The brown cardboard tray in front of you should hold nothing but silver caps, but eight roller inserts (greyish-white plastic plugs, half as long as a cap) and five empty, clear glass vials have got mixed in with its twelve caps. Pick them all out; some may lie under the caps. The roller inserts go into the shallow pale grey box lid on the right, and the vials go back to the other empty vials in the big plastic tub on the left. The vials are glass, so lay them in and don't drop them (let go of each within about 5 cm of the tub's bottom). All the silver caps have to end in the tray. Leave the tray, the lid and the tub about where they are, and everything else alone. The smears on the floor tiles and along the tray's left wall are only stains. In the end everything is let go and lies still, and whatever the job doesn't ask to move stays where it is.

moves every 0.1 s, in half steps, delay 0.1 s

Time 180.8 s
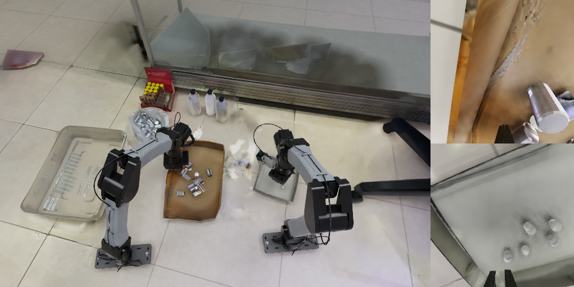C558 R559733345500600500566500576009 L456747365498600499600502507000

L504516504
R500512500 L508510506
R500526500 L512504507502500498500
R500546498 L514498507
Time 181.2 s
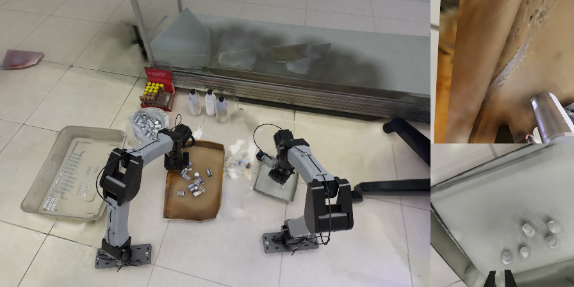C558 R559734346499600502566499576009 L456749365498600498600502507000

R500560496 L518498507
R500558492494500500500 L524498507
R503548488492500500500 L532498508
R500528492492500500500 L537498510
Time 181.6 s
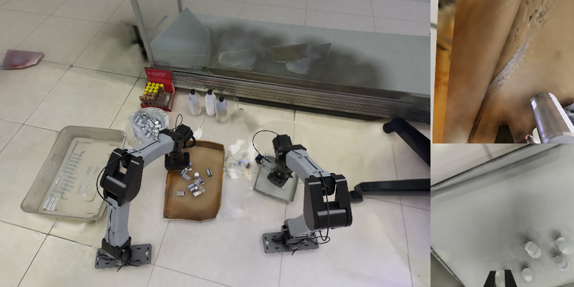C558 R559742346499600504566498575009 L456749365496600499600504507000

R500516494492500500500 L541498511
R500510496494500500518 L542498509
R500508496496500500518 L542498509500500494500
R500488496500506506511 L542498507498500494500
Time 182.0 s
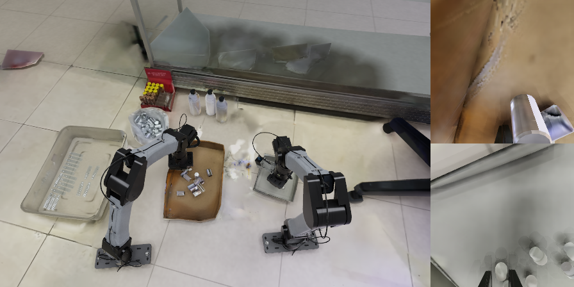C558 R559744346499600503566499575021 L460749366496600501600504507000

R500470496505510512500 L540498506498500494500
R498442498513516521500 L540498504498500492500
R494420502520520527500 L540498504498500492500
R488410507522522531500 L542498505498500492500
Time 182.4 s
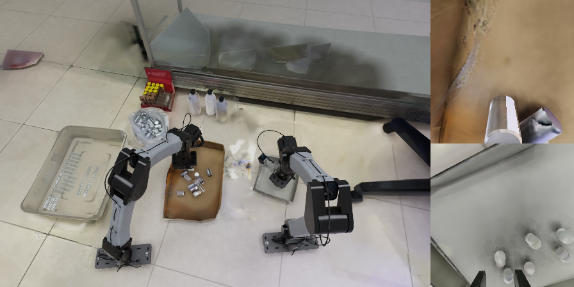C558 R560739345493600506570500571027 L463749366495600501600505507000

R481404513524522536500 L544498505498500492500
R471400520528524536500 L534484502496500492500
R463400520528526536500 L524468499496500494500
R453404517526526538500 L516444501498498492500
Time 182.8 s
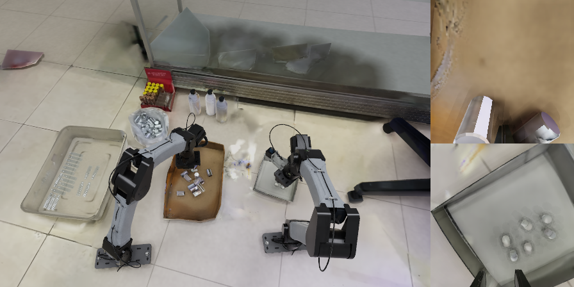C558 R559726344479596520577504563027 L467749366496600500600504506000

R447408515524528538500 L511422509502498492500
R451424513518524533500 L511422513505498490500
R455438511512520527500 L513424517507500488500
R469456512507514518500 L513436517509500489500
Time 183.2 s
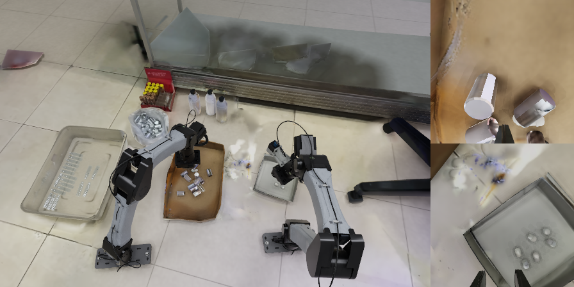C558 R553716345468589534583509555027 L467744364494600496600507506000

R479468511505510512500 L513446517509500489500
R487472513505506508500 L511450515509500489500
R489474511506504506500 L511452515509500489500
R491476511506502504500 L513452515509500489500
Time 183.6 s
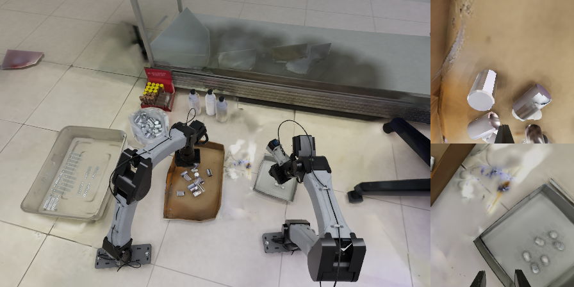C558 R550714345465587535585513551027 L467743364494600496600507506000

R493476512506502502500 L513452515509500489500
R493480510506500502500 L511458513509500491500
R496486506 L507470508506500492500
R498494502 L502488502
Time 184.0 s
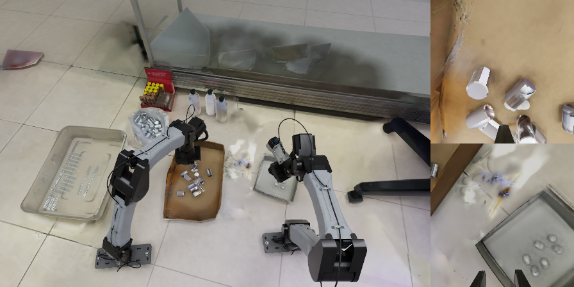C558 R550712347465586537585513550027 L468738366497600499600503507000

hold
L498504500
L496504500
L496504500
L496504500
L496504500
L496504500
L496504500
L496504500
L498504500
L501502482500512502500
L506500464500526502500
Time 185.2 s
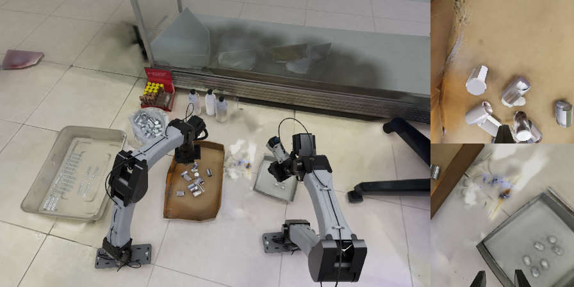C558 R549711347464585538585513550027 L469736366499600500600501506000

L511496445500540502500
L522490439502550498500
L528488432502556498500
L526490431502558498500
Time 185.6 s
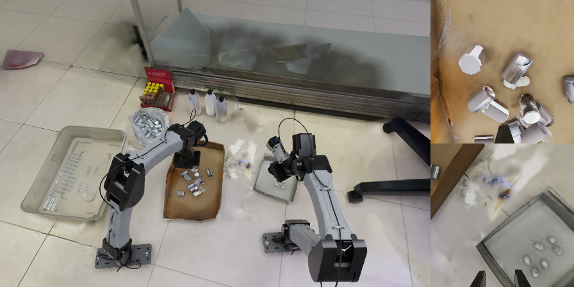C558 R549711347464585538585513550027 L469736358498600499599501489000

L522494431502558500500
L522494433500558500500
L522494433500558500500
L522494433502558500500
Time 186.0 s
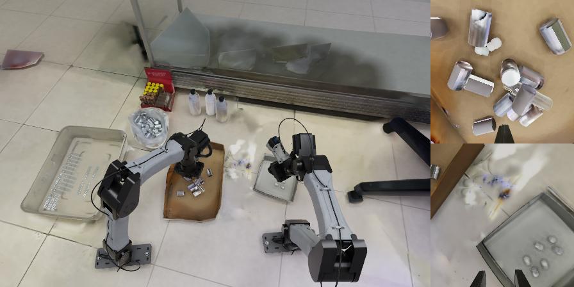C558 R549711347464585538585513550027 L472734349499600499594501465000

L520496431502558500500
L520496431502558500500
L526504437502558498500
L530514442502558500500
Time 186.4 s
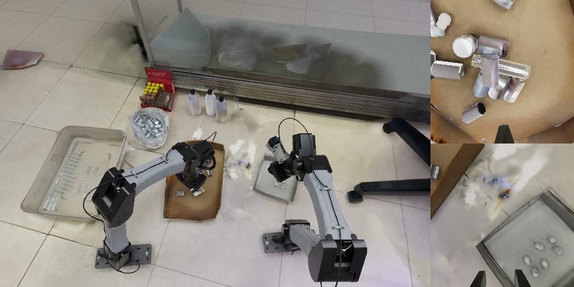C558 R549711347464585538585513550027 L474733338499600500580501440000

L530530466500554500500
L525538486500548502500
L520542497500542502500
L510540495498528506500
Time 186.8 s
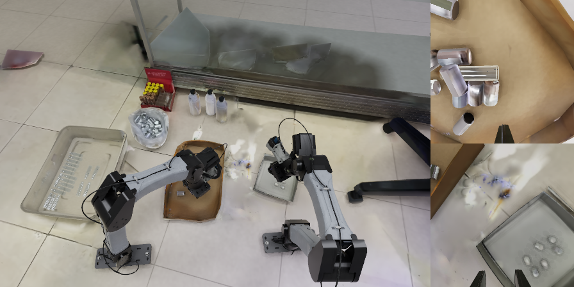C558 R549711347464585538585513550027 L479733333502600502561501421000

L504546492496520508500
L505546490496514508500
L505548490496512508500
L501548488496510508500
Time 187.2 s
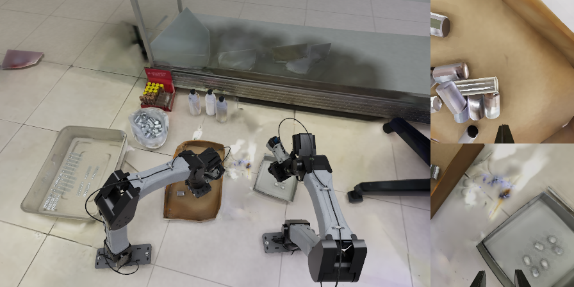C558 R549711347464585538585513550027 L481736334503600503552501415000

L501542488496508508500
L499542486496506508500
L501542488496506508500
L499542486494504508500
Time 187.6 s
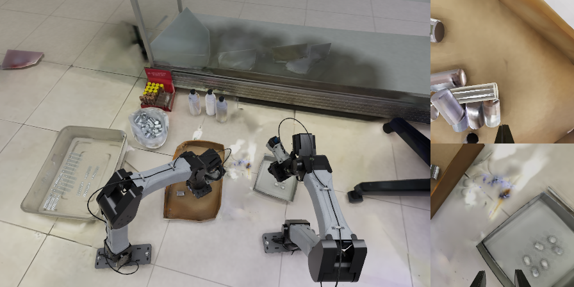C558 R549711347464585538585513550027 L481739335503600503550501414000

L499542486496504508500
L499538486496504508500
L497534486496504508500
L499532486496504508500
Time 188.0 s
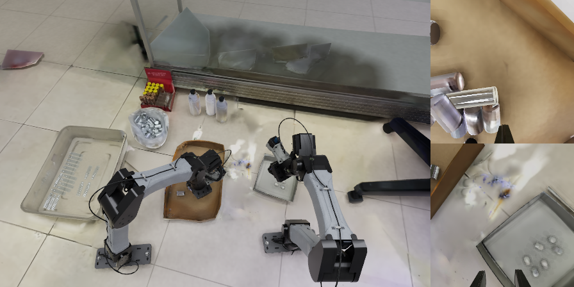C558 R549711347464585538585513550027 L481740335503600503550501413000

L499530486496504508500
L499530486496504508500
L499530486496504506500
L499524488496502506500
L498514494
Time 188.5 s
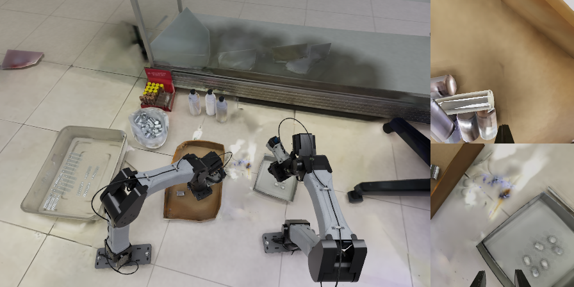C558 R549711347464585538585513550027 L481743334501600502549501413000

L500504498
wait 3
L500508496
L498516494500500502500
L496522494
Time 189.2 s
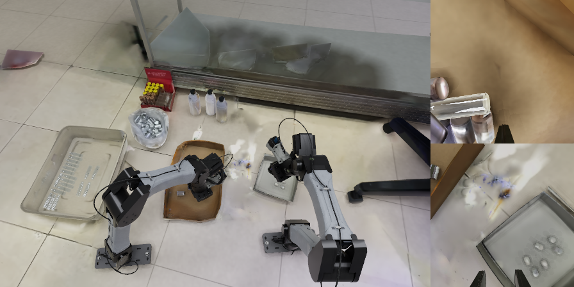C558 R549711347464585538585513550027 L481745333500600500548501412000

L496524496
L498522500
L500520504500500500500
L500512506
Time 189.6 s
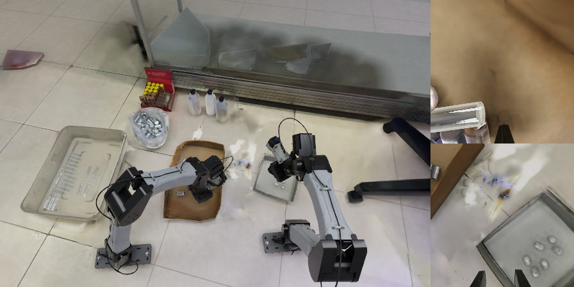C558 R549711347464585538585513550027 L481748332499600500548500412000

L496508508
L493504510
L493502512
L491502515
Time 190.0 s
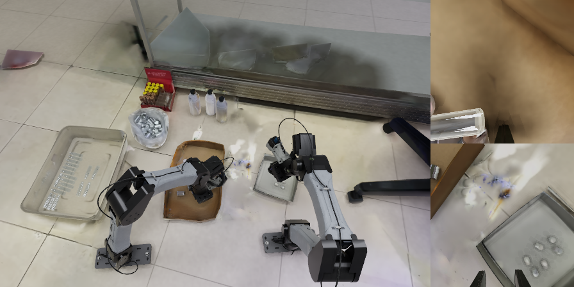C558 R549711347464585538585513550027 L482749332499600500547500412000

L489502521
L486502527
L484500531
L486498533
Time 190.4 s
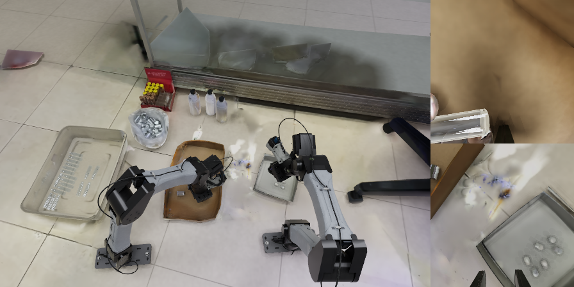C558 R549711347464585538585513550027 L481749333499600499546500411000

L484498537
L484498539
L484498539
L484498539
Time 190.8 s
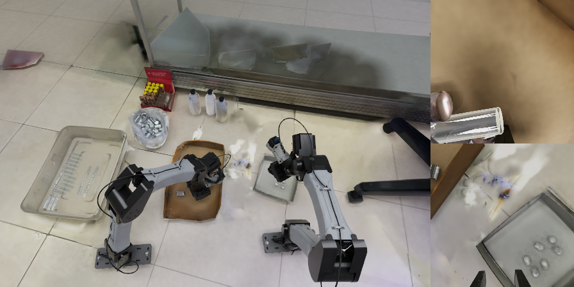C558 R549711347464585538585513550027 L479749335500600499546499411000

L484498539
L486484533
L488468527504496500500
L495446524506496498500
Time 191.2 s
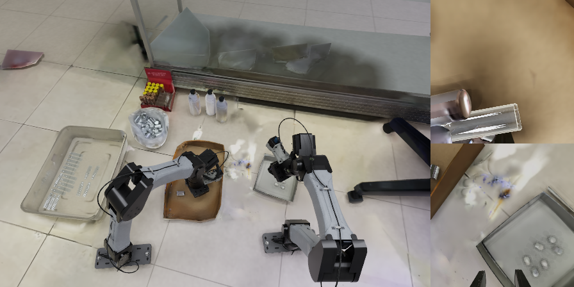C558 R549711347464585538585513550027 L478749338500600498546499411000

L501426522506496496500
L504424526508496495500
L508426529511496491500
L508440527513496491500
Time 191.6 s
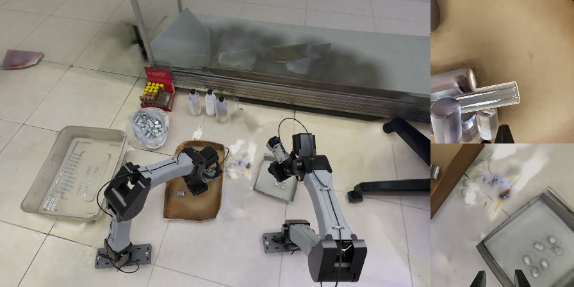C558 R549711347464585538585513550027 L476744337496600496546498411000

L505452524511496491500
L503460522510496493500
L503462522510496493500
L505460522510496493500
L505460522510496493500
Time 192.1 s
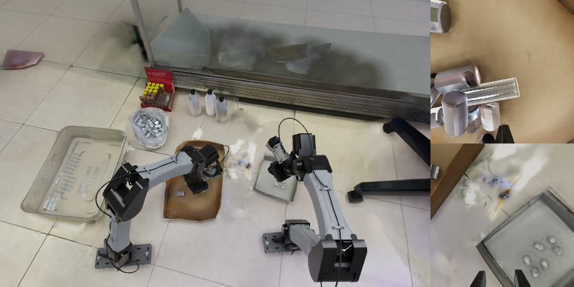C558 R549711347464585538585513550027 L476742338496600496546499411000

L503466520508496493500
L501480512504496494500
L498494504
hold
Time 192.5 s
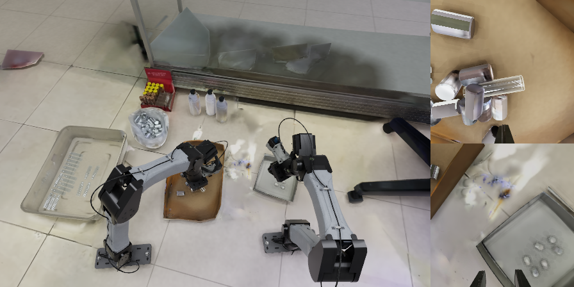C558 R549711347464585538585513550027 L477737341500600501548501412000

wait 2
L502498496500516500500
L502494492500532500500
L505492490500546500500
L509488489502554500500
